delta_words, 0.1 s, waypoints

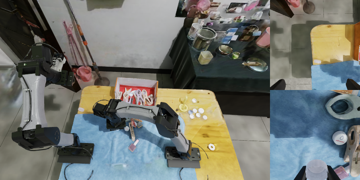R -80 837 289, 2 100 -2, 99 -2 13, 30. L -349 611 461, 3 89 45, 100 -1 -6, 92. Camera 923, 2 83 55, 100 -3 0

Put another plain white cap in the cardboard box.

R right 30 away 40 tipaway 1 tipleft 1 close 6 L right 0
